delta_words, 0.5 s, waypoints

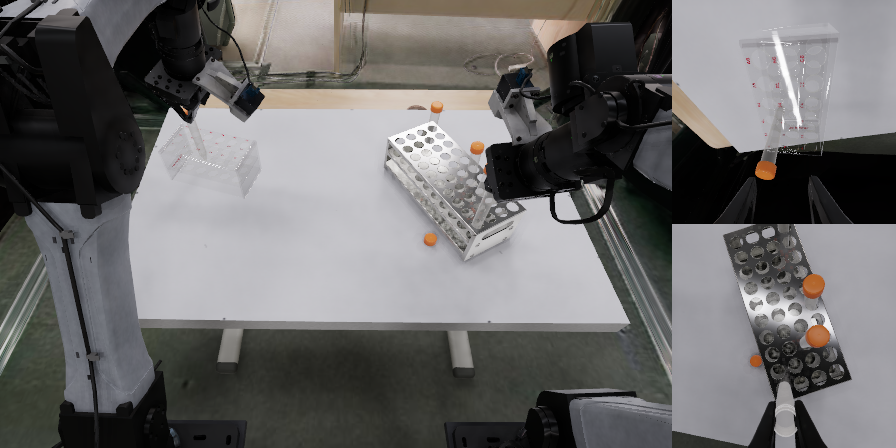R 220 405 365, -11 86 49, 98 3 18, 15. L -224 409 528, -17 96 21, -37 13 -92, 39. Camera 567, 1 81 59, 100 -1 0

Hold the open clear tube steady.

R left 9 up 64 near 1 tipnear 1 close 6 L right 35 down 1 near 39 tipnear 1 ccw 5 tipright 28 open 1
